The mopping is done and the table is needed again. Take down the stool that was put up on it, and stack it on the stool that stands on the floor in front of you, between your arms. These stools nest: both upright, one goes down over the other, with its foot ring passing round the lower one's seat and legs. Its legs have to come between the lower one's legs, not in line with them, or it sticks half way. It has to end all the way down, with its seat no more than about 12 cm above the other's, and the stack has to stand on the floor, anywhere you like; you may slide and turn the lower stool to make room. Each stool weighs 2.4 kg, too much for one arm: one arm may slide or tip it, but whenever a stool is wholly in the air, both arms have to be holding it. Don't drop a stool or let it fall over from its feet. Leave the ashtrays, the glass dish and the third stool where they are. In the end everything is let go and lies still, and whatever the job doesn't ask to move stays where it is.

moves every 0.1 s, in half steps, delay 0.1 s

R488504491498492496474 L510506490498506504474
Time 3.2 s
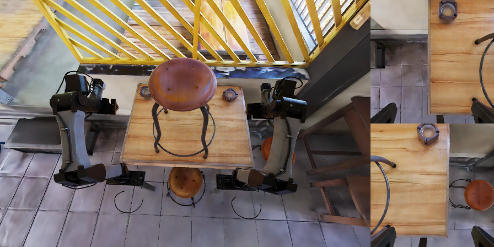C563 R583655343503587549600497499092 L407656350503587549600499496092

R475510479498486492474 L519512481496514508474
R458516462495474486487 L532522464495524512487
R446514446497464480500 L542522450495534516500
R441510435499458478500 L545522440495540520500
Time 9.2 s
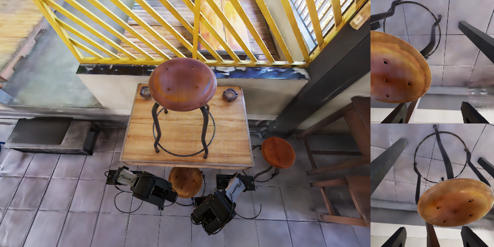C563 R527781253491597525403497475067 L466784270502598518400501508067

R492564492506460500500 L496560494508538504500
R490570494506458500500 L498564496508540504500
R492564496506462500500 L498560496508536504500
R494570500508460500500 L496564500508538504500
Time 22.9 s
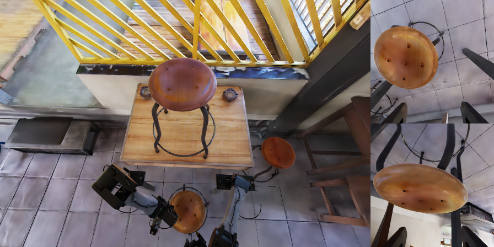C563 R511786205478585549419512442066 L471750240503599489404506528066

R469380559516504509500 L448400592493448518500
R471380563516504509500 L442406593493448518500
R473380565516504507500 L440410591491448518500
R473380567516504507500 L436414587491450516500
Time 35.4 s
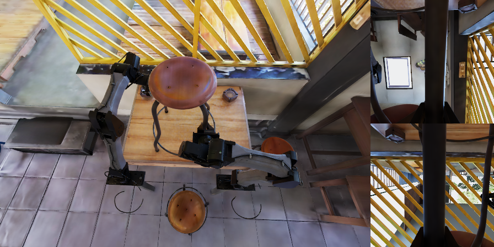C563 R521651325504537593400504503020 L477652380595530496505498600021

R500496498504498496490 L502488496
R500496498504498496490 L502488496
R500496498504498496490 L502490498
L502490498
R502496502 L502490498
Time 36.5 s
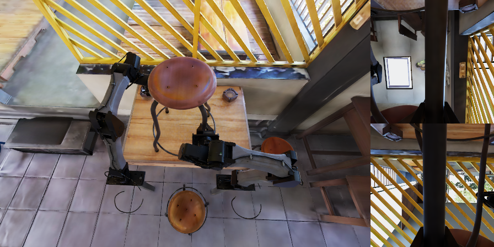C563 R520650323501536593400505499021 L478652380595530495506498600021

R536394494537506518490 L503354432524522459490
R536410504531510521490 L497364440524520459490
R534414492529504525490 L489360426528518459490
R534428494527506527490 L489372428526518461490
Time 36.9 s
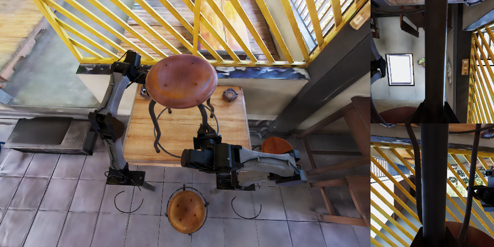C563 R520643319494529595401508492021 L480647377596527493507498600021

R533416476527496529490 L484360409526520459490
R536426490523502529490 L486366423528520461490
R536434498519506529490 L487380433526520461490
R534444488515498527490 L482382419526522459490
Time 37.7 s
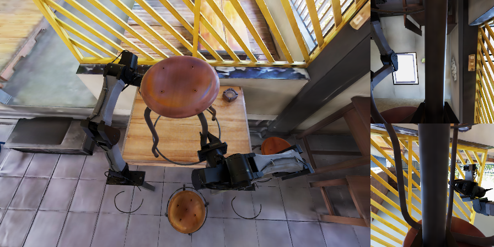C563 R518635307470523593406509468020 L479637364596526492510494599021

R533458480509488532490 L469400393520518461490
R533458484510492534490 L471400399518518461490
R531462481510488534490 L469402395520516461490
R525468477507484532490 L467410395518514461490
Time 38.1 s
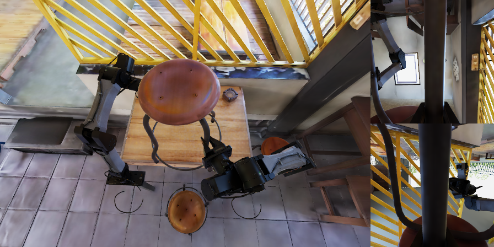C563 R519632300457521588411508454020 L477635356596527492510494599021

R516476463504476534490 L465426385514514461490
R514482459502472534490 L463430384514512461490
R514488461499474532490 L463430388516512461490
R512492463497474532490 L465434391516510461490
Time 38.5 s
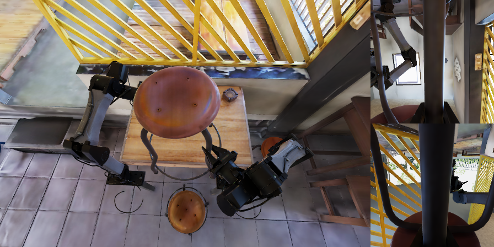C563 R518631291438519576424507436021 L473635343596528492510495599021

R512494459493472530490 L467438393514510461490
R510498459489472531490 L469444393510510461490
R509494482487488529490 L479440425510510461490
R509496482483490529490 L481444429508510462490
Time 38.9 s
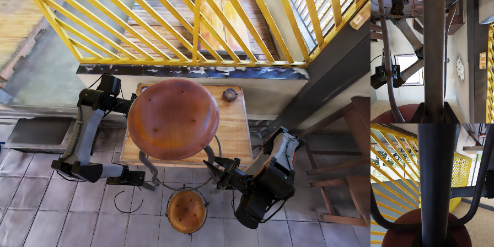C563 R518631280420516558443508418020 L469635327596528493510493599021

R509494476481486527490 L483448425506510462490
R509494482479490529490 L485450433504510462490
R507494474477488527490 L489448426504512462490
R505494470475486525490 L491450424504514462490
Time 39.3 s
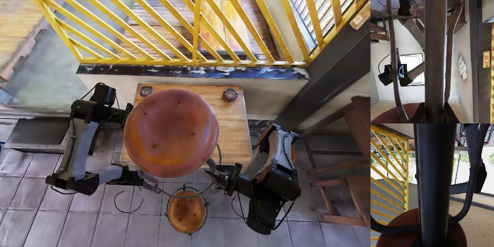C563 R519632272412517544457510410020 L467635317596528493510491599022

R505492472473488525490 L495454426502514462490
R502492462471488523490 L496454418502518462490
R500492452471488521490 L500452414504522464490
R498490452471490519490 L502450422504524464490
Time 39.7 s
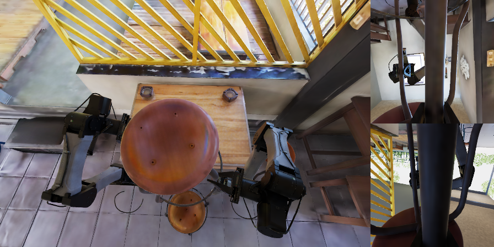C563 R520632265406517530472511405020 L465636305596527492511490599022

R495486442467494516490 L504452414504528464490
R489484428465496514490 L504456406502534464490
R487482431462500512490 L504456412500536464490
R483486429458504510490 L504458414498540466490
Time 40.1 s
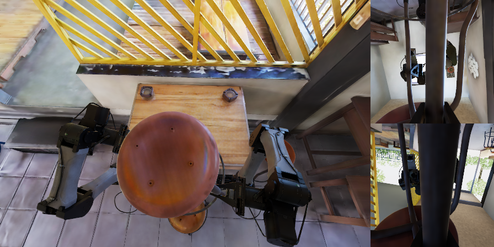C563 R520632254403518518484515402020 L464636293595527486518486597021

R481488429454506506490 L502460416493542468490
R479486435450508504490 L505462424487542469490
R477496431446512502490 L503470424483546471490
R475508429448514498490 L500476422481548473490
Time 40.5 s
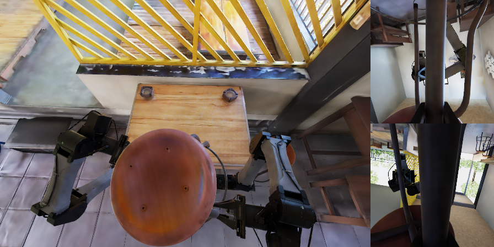C563 R518632240403522514489514402021 L464639281592529472534484593021

R475514437450514498490 L503474432481546475490
R475534441450516494490 L501484436479544479490
R477550445448518492490 L503492440477544485490
R480552453448518490490 L504488446473540487490
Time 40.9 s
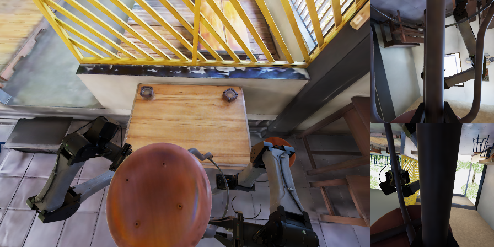C563 R516635231404525514488512401021 L463644274585532458548484586021

R482568457449520488490 L506496448474540491490
R486580463449520484490 L506502450472538495490
R489580470451520486490 L506504452472536495490
R491592476455524486490 L508510454476536499490
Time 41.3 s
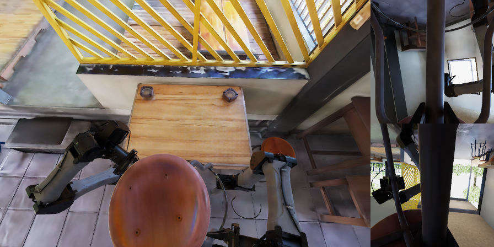C563 R515642223406531514487507401021 L464651269575538446562487577022

R495604480459524486490 L512516455478536501490
R495600486463526486490 L514514457480534499490
R500602492463526486490 L518522457482534499490
R502598496465528488490 L520524459482532499490
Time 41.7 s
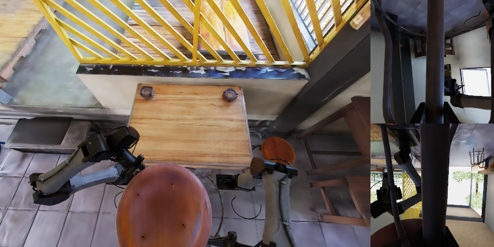C563 R515657216410540515485504401021 L465663265563548439573490568021

R502590504467528489490 L518520459482530499490
R502592506467530489490 L520524461484530499490
R504596510469532489490 L522530459486530499490
R503588514472532491490 L520528461486528499490
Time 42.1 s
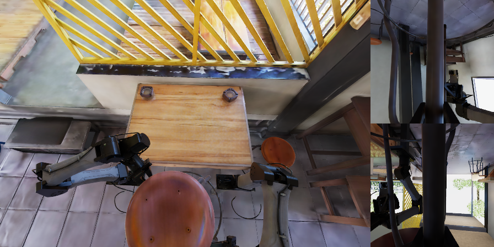C563 R518668213413547515484503401021 L468672262553555436580492560021

R503594518471534489490 L520532461486526501490
R505598522471534487490 L520536463488524501490
R505590524471536487490 L518532463486522501490
R505596526471538487490 L520538463486522503490
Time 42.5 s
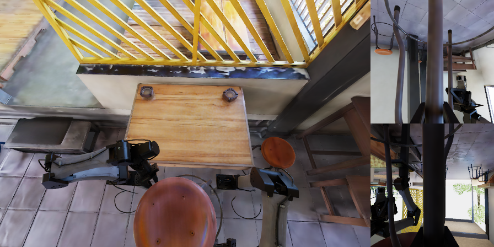C563 R520680209416552516484504401021 L471684260544562435586492551021

R505596526471540489490 L518542461488522503490
R501578530472540495490 L514530461486522501490
R499578532470540495490 L512538461488522501490
R499578532470542497490 L510544461488522501490
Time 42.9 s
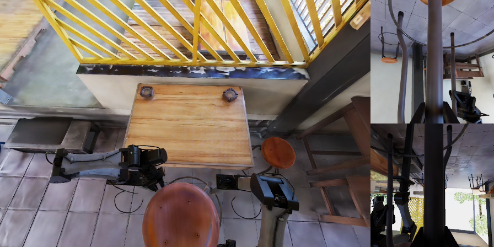C563 R523694207421559517484506402021 L474694258538567437589493546021

R496560536470542499490 L506528464486520501490
R496564536470544499490 L504534466488522499490
R496566538472544501490 L502538466490522500490
R494550538470544503490 L499528468488522499490
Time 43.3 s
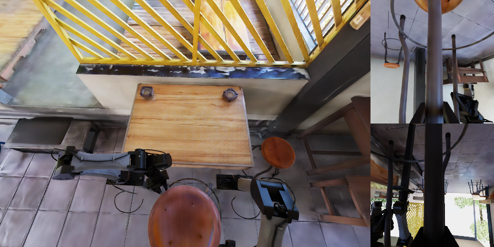C563 R526705205424563516484506402021 L477704257534571438590494543021

R494554538472546503490 L497532468488520499490
R492550542472546503490 L495528470486520499490
R492546542470546503490 L493526470486520499490
R492546542470546503490 L491524470486520501490
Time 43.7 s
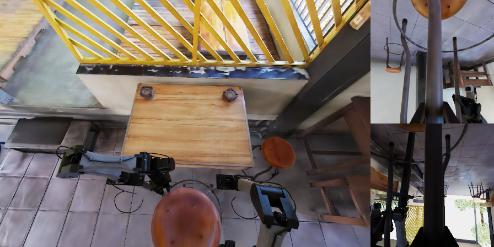C563 R527711204425564517483506402021 L478711256532573439591494541021

R490540544472546503490 L489520472486518501490
R490536544472546505490 L489516472486518501490
R490532544472546505490 L487514473486518501490
R488524547472546505490 L485506473486518499490
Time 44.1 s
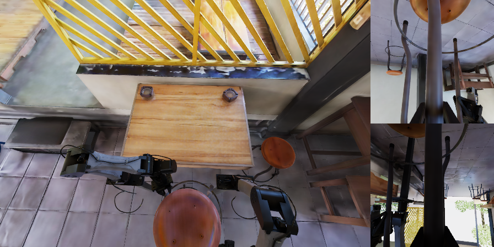C563 R528716204426565517483506402021 L479716256530574440592494539021

R488522547472546505490 L485506473486518499490
R486522547472546505490 L483506473484518501490
R486526547472546505490 L483510473484518501490
R486526547472546507490 L483508475486518501490
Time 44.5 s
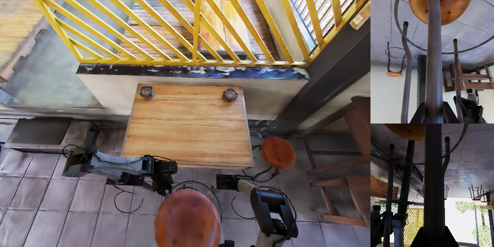C563 R528718203427566517482506402021 L480718255530574440592494539021

R486520549472546507490 L483502475486518501490
R486516549472546507490 L481498475484516501490
R486510549472546507490 L481494475484516501490
R486510549472546507490 L481494475484516501490
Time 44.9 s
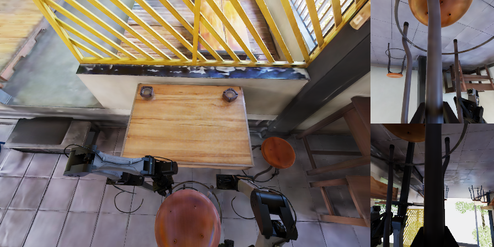C563 R529720203427566517482506402021 L480720255530575441592494539021

R486508549472546507490 L481492475484518501490
R484508549472546507490 L481492475484518501490
R488506547472544507490 L481490475484516499490
R488504545472544507490 L483488475484516499490
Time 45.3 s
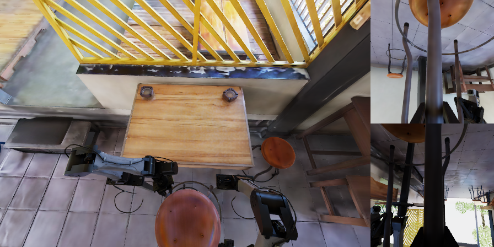C563 R529721204427566517482506402021 L480720255529576441592495539021

R488500541474544507490 L483486473482516499490
R488494537474542509490 L485482471482516497490
R491492532476538509490 L489480470482516497490
R493492528478534509490 L493476470482514495490
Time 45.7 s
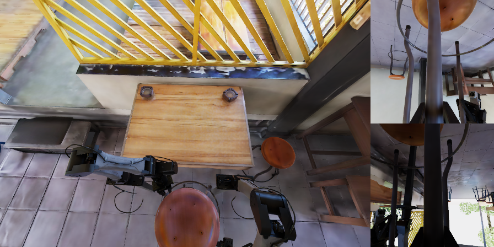C563 R528722205429567519477503403021 L478722256526577442593497537021

R497490526480530509490 L499474470482512493490
R499490524482528509490 L503472470482512491490
R499490524482526509490 L505472472480510491490
R499490522482526509490 L505472472479510489490
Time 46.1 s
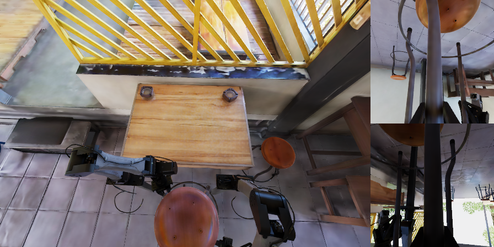C563 R527722206429567520474501403021 L477722256524577442593498537021

R499490520484524509490 L507472472481510489490
R499490518484522509490 L507470472481510489490
R499490518484522509490 L509470472481510489490
R499490516486520509490 L509470472481510489490
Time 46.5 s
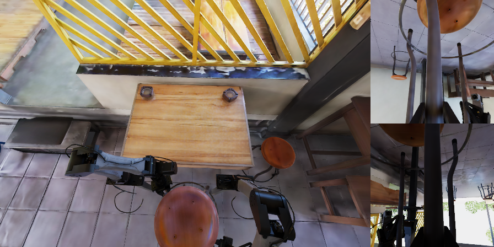C563 R528722207429567521472500404021 L476723256524577441593499536021

R499490514486518509490 L511470471481510487490
R497490514486518507490 L511470473481510487490
R497492512486518507490 L513470473481510487490
R497492512486516507490 L513470473481508487490
